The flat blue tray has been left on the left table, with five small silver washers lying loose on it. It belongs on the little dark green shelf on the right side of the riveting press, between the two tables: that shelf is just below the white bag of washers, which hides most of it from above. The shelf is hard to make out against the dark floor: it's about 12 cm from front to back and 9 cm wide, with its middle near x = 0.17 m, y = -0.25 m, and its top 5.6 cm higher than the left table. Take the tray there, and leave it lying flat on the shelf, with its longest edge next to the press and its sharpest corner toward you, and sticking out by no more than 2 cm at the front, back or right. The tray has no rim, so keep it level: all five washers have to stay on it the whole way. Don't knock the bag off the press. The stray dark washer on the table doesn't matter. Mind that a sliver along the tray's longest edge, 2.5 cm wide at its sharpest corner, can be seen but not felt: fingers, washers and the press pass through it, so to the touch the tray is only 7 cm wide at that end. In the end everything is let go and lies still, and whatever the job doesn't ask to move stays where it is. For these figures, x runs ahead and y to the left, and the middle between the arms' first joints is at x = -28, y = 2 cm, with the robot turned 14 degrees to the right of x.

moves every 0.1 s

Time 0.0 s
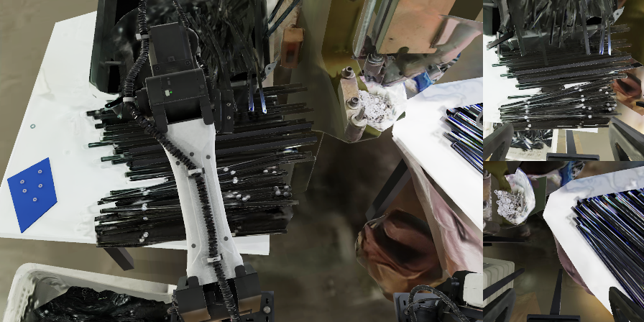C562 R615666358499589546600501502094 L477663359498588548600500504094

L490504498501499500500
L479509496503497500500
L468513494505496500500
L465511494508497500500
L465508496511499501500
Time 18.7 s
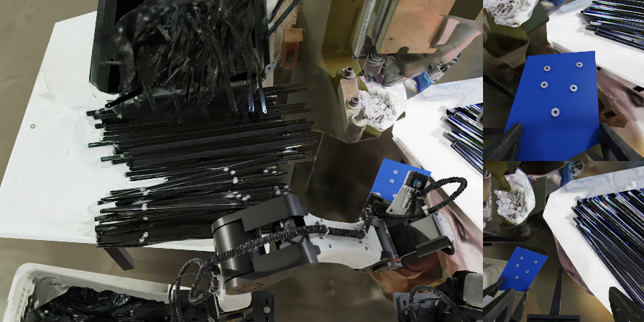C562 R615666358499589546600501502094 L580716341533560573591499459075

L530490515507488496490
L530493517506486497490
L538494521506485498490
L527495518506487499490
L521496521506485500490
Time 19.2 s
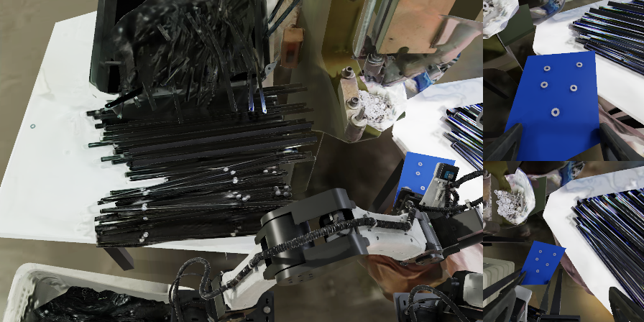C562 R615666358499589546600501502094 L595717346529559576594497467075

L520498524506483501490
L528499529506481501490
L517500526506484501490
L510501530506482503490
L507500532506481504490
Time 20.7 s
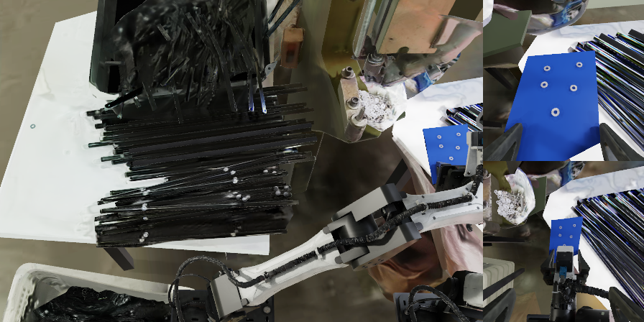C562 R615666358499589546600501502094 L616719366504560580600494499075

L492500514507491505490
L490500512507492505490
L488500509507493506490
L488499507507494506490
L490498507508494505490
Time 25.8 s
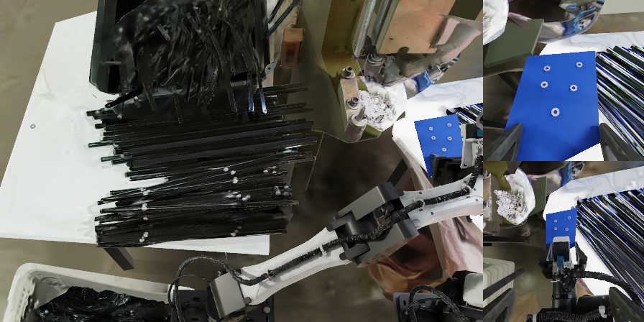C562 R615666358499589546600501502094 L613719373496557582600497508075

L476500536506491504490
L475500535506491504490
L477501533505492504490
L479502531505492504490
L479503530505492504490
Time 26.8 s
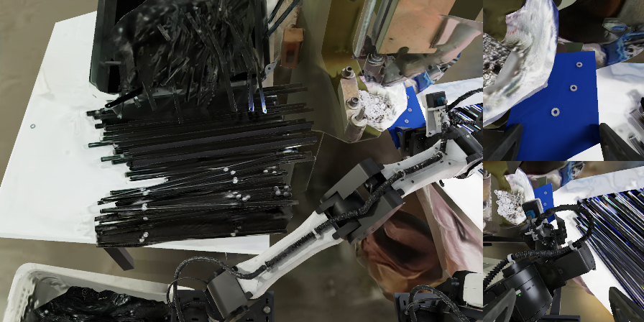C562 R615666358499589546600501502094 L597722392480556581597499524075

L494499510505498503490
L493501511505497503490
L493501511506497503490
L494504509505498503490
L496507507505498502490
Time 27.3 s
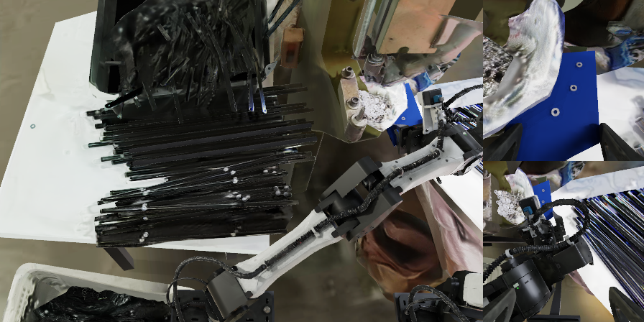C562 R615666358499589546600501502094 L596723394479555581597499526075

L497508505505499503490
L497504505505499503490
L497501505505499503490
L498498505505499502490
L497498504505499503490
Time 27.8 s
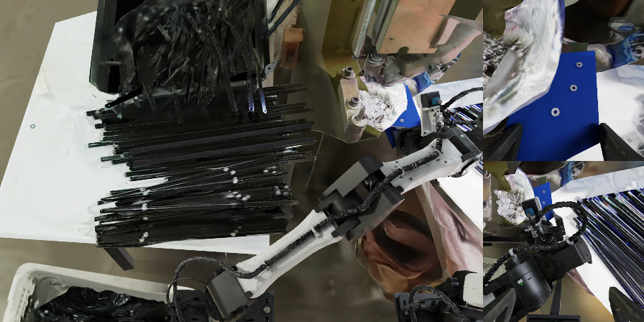C562 R615666358499589546600501502094 L596725394479555581597498526075

L497498504504499503490
L496498504504499503490
L496498504504499503490
L497497504504499503490
L496498504504499503490
L496497504504499503490
L496498504504499503490
L496498504504499503490
L497498504504499503490
L496496503504498502504
L496494502503498502500
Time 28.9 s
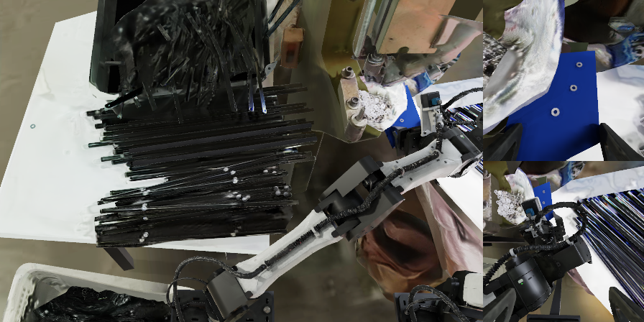C562 R615666358499589546600501502094 L596725394479555581597499526075

L496494502503498502514
L496494503503498502508
L497495503504498502500
L496496502503498502500
L496497502503498502500
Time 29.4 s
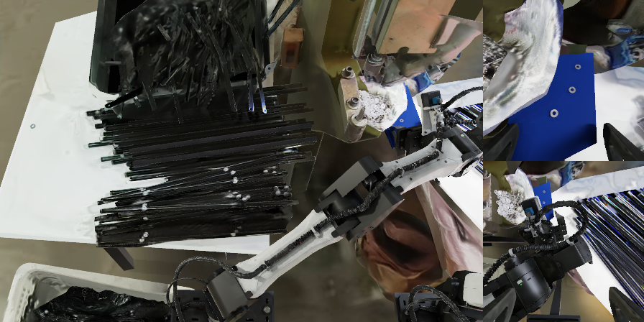C562 R615666358499589546600501502094 L596724395480555581597498526083

L496497502503498502500
L496497502503498502500
L497496499502501507500
L498495496501504511500
L500495491500508516511
L503495487498511521511
L505495482498513523506
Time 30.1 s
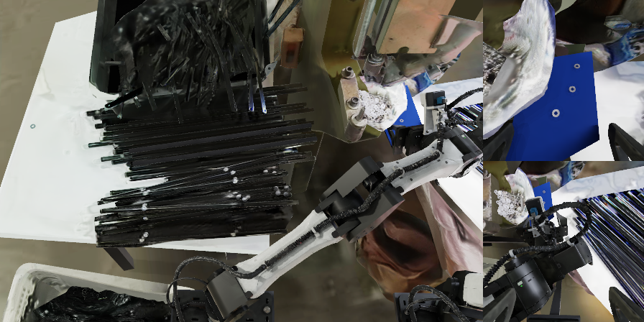C562 R615666358499589546600501502094 L596723394478554582598508520093

L508494477497515524500
L513496473498513519500
L516495472500511514500
L520497473502508505500
L522502475503506500500
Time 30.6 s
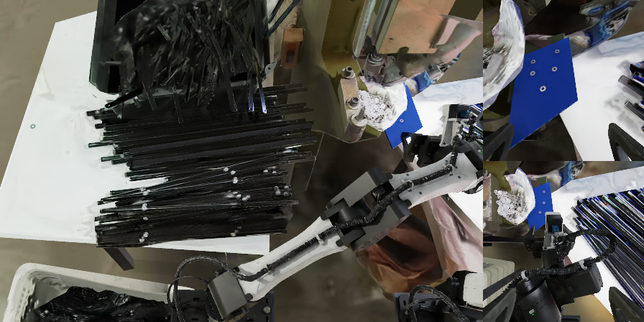C562 R615666358499589546600501502094 L603722385483553583597522506093

L515503483502504499500
L513509489503500495472
L513514494503497490472
L511515495503497490486
L509517500503495489467
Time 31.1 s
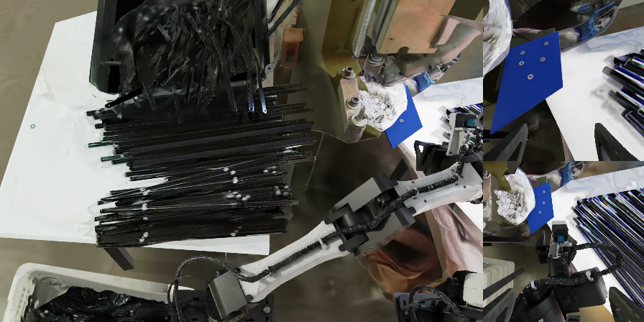C562 R615666358499589546600501502094 L607724381486553584599516506058

L508516502503494488467
L507516503503494488483
L505513505503494490466
L504506506503495490466
L502504507503495491487
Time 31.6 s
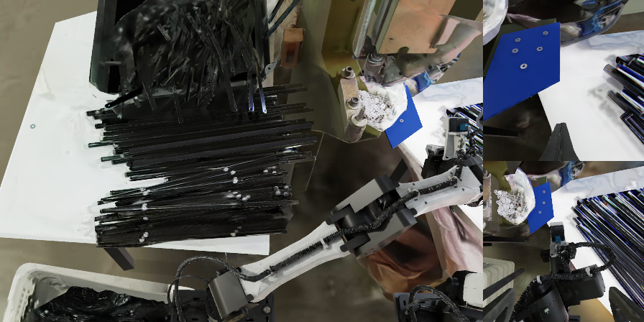C562 R615666358499589546600501502094 L607728382486553584599508512000

L500503509503495492500
L499504509502495493500
L499504506502496495500
L501504504502498496500
L502504502502499497500
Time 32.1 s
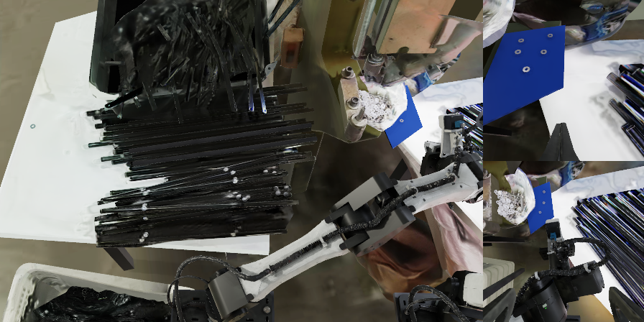C562 R615666358499589546600501502094 L607728384486553584599501516000

L502504502
L501505501
L501504501
L500504501
L500504501
L500504501
L500504501
L500504501
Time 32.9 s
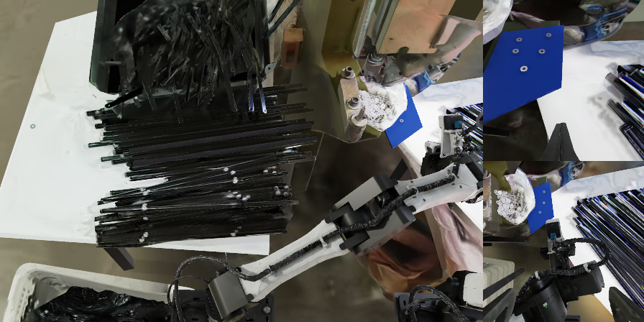C562 R615666358499589546600501502094 L607729384487553584599500516000

L500503501
L500502501
L500502500
L500502500
hold
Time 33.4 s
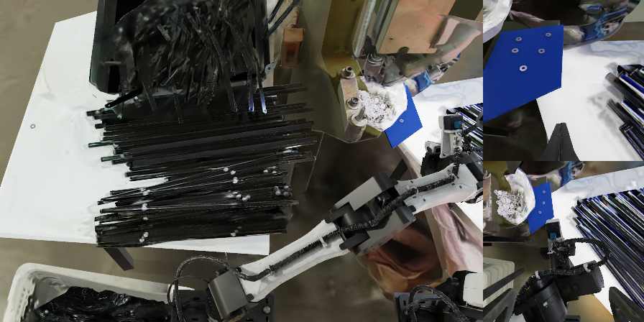C562 R615666358499589546600501502094 L607729384487552584599500516000

hold
hold
hold
hold
hold
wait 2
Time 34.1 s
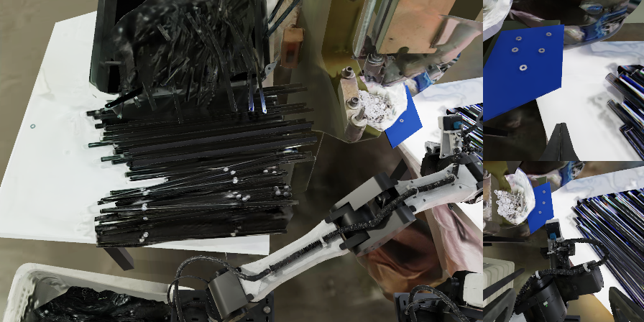C562 R615666358499589546600501502094 L607729384487552584599499516000

hold
hold
L495503506500498501500
L490505513499497501500
L486505518499496501500
L482503523499495500500
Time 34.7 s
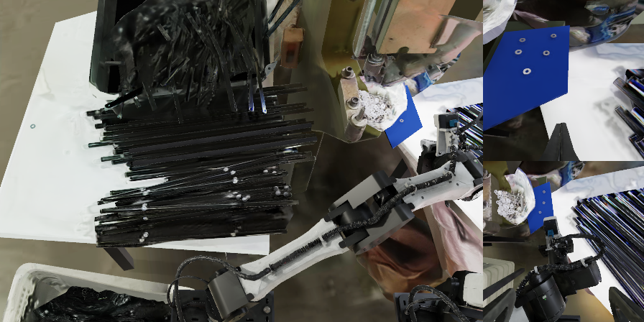C562 R615666358499589546600501502094 L605730387484552584598500519000

L482501523500494500500
L483501521500495500500
L485501518500496500500
L487500515499496500500
L489500513499497500500
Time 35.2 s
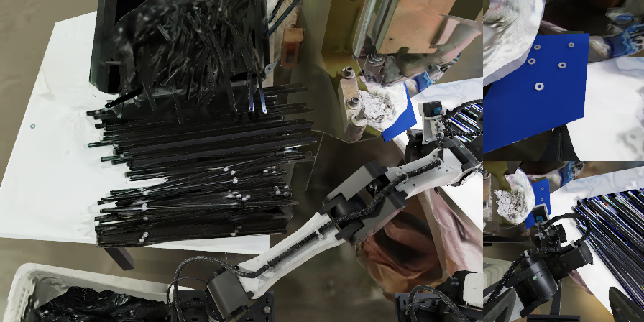C562 R615666358499589546600501502094 L598731394478552583597499526000

L492499509
L494498508
L494499507499498500500
L493499508
L492498509
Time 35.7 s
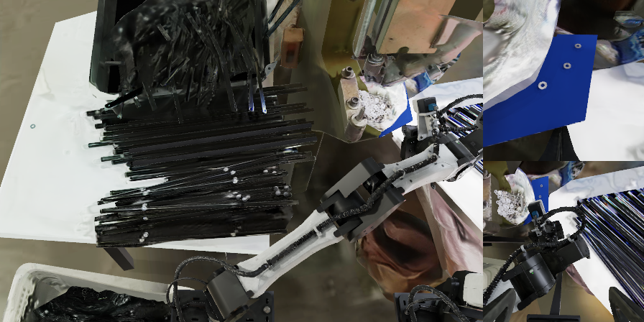C562 R615666358499589546600501502094 L596731397477552582596499528000

L492498510499498500500
L493498508
L496498505
L498498503
L499498502
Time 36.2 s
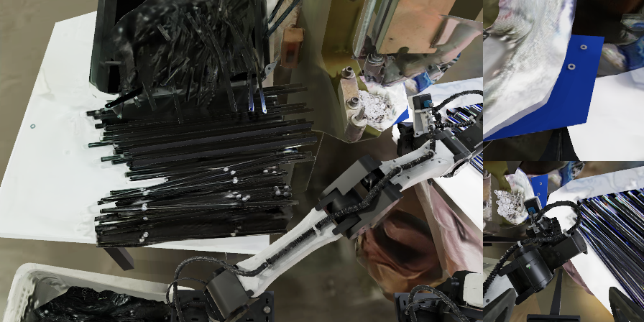C562 R615666358499589546600501502094 L594731398475552582596499530000

L499498502
L499498502
L499498502
L499498502
L499498502
L499498502
L499498502
L500498501
L500498501
L501498501
L501498501
L507498494500502500500
L513498488499504500500
L522496477499506500500
L529495469499508501500
L527495471500508500500
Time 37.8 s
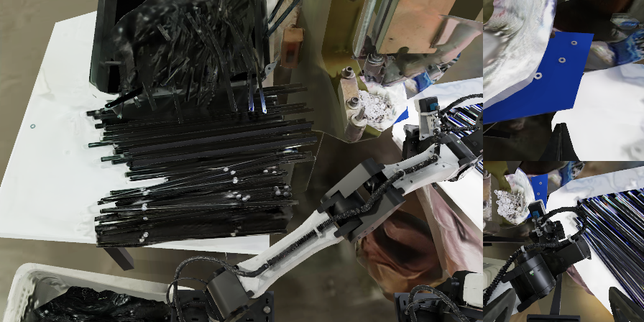C562 R615666358499589546600501502094 L599730395479551583597498526000

L524495470499508501538
L517495475499506502538
L514491479499505502524
L512490482499505501500
L514483480499505501540
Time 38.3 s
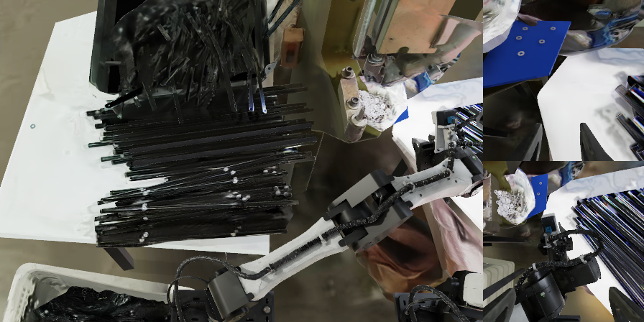C562 R615666358499589546600501502094 L605729387484551584598498519047

L517478475499506501540
L515478479499505501537
L509486485499504501517
L501496491499502503509
L498502493498501504500
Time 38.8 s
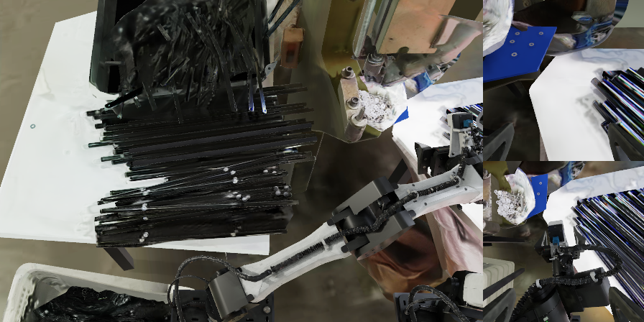C562 R615666358499589546600501502094 L610724382489551585599496515093

L498501495498501504500
L498500495498501503500
L499500496
L500500496
L500500496
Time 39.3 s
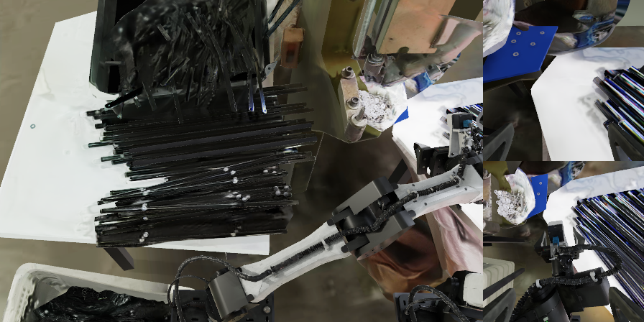C562 R615666358499589546600501502094 L610724382489551585599497515093

L500500495
L500500496
L500500496
L500500496
L500500496
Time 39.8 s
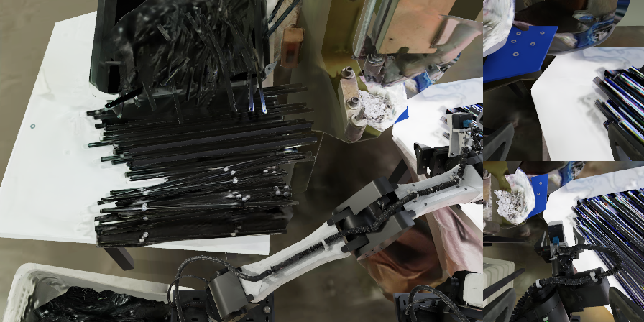C562 R615666358499589546600501502094 L610724382489551585599497515093

L499500496
L500500495
L500500495
L499500496
L500500496
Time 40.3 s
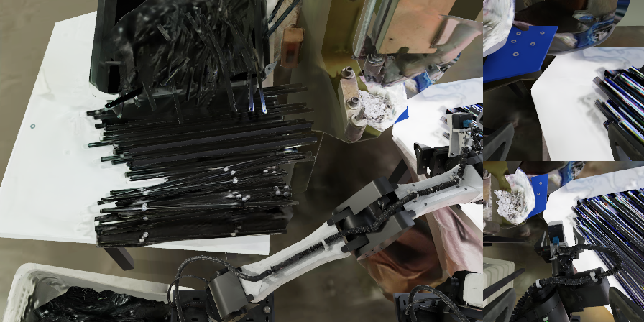C562 R615666358499589546600501502094 L610724382489551585599497515093

L500500495
L499500496
L500500496
L500500496
L499500495
L500500496
done
